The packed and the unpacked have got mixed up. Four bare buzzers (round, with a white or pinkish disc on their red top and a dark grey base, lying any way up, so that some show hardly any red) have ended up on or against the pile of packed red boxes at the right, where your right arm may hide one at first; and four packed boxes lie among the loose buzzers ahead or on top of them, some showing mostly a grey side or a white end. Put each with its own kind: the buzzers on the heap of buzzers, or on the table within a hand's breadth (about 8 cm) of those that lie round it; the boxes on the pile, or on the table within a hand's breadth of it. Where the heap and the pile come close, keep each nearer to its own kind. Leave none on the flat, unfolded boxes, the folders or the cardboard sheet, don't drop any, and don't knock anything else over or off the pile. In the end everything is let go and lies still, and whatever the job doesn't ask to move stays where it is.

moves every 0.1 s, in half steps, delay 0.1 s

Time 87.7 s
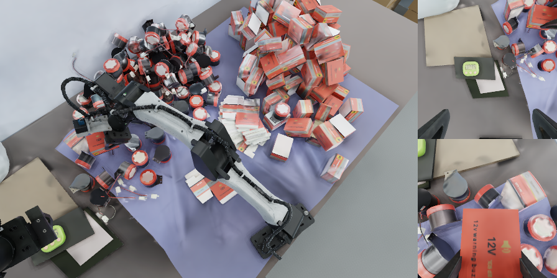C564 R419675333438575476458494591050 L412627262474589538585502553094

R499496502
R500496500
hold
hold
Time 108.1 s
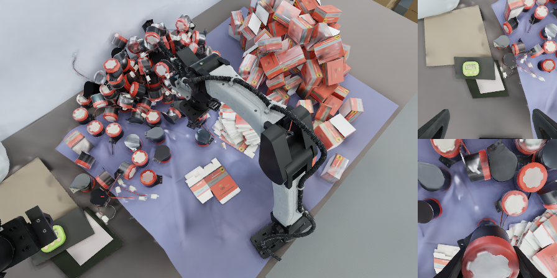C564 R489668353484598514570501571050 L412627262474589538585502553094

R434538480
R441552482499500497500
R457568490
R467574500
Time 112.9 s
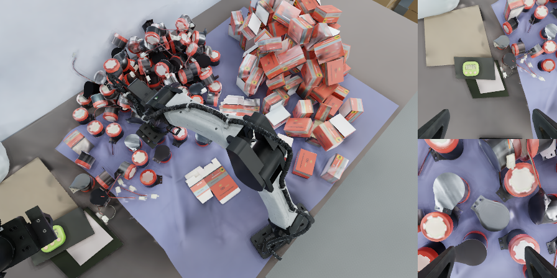C564 R458677342474594521563500578078 L412627262474589538585502553094

R409444488525498535500
R405442490525500535500
R404446492524500534500
R404456492522500533500
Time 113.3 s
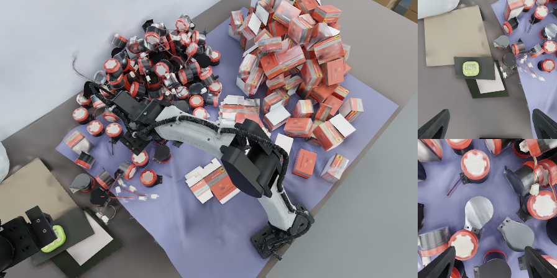C564 R446675338463588528560500580078 L412627262474589538585502553094

R401464492523500531500
R398472493523500531500
R395474494523498531500
R392464496524498534500
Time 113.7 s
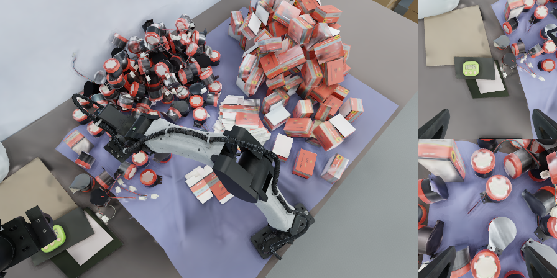C564 R434675333454582534558499581078 L412627262474589538585502553094

R388456501525498539500
R389454504525498539500
R413454507521500534500
R421456510519500531500
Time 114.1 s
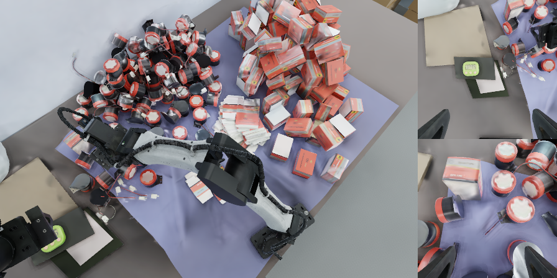C564 R421677331445574539556498583078 L412627262474589538585502553094

R429456512515500528500
R429456512514500527500
R435460509513500525500
R444462507511500521500
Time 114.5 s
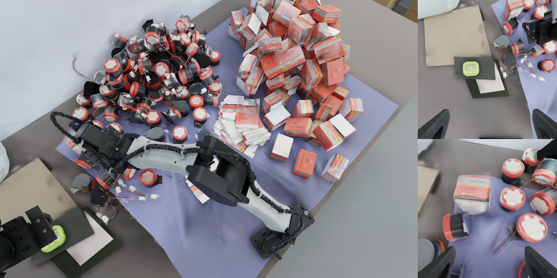C564 R413678331440568542556498583078 L412627262474589538585502553094

R451464507511500521500
R455462507509500520500
R457464508510500518500
R457464508510498518500
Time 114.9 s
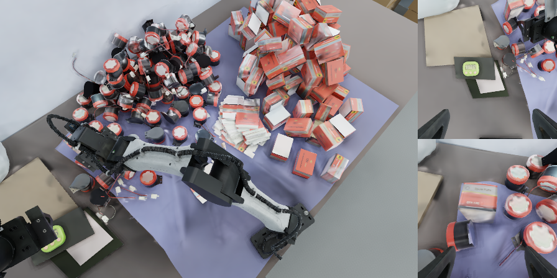C564 R409678331438565543556498583078 L412627262474589538585502553094

R456464506510498518500
R464464506510498518500
R467462503508498517500
R472458504509498515500
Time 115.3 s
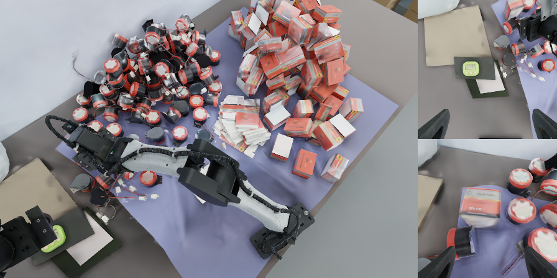C564 R406679332436563544556499583078 L412627262474589538585502553094

R473460505508498514500
R476462504509500513500
R476462504507498511500
R479466503507498511500
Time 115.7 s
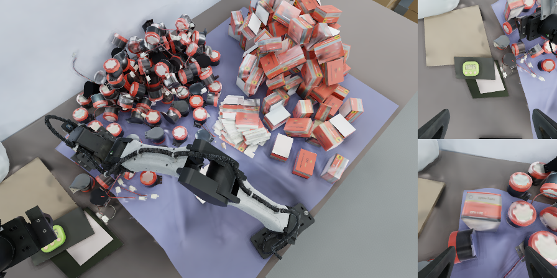C564 R405678332435562544556499583078 L412627262474589538585502553094

R486476503505498508500
R494490501
hold
hold
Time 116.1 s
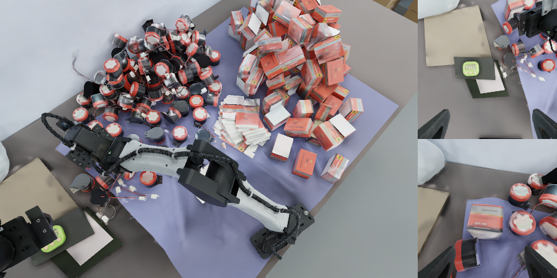C564 R403674332432558545555500583078 L412627262474589538585502553094

hold
R486512508
R471522513
R460536519
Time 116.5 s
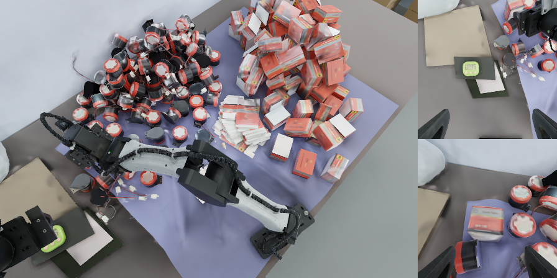C564 R401674333431556546555500584078 L412627262474589538585502553094

R463550522497500493500
R469556523496500491500
R478560524496500488500
R487556520495500485500
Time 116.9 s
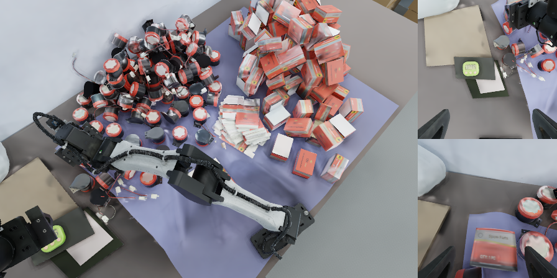C564 R390678337428552546555500584078 L412627262474589538585502553094

R494554517493500484500
R507546511493500484500
R519540507493500484500
R523536505492500483495
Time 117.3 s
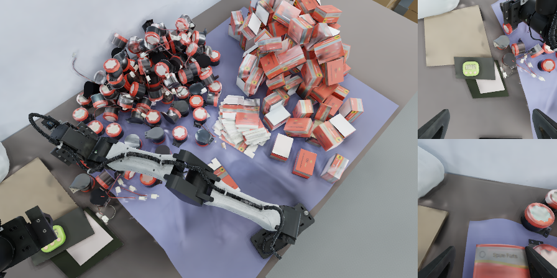C564 R387680338428552546554500584078 L412627262474589538585502553094

R523532505492500486495
R522530507494500487490
R520532506493500489490
R518530504493500489490
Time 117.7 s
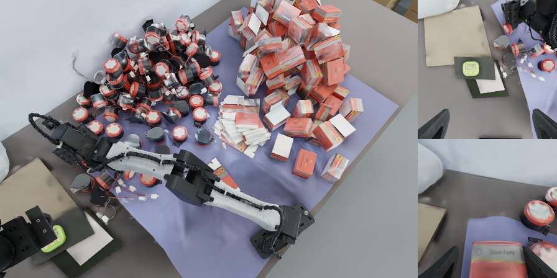C564 R387681338429554546554499584069 L412627262474589538585502553094

R514524500494500491490
R508512498496500495490
R502506497497498498490
R498498496497498501490
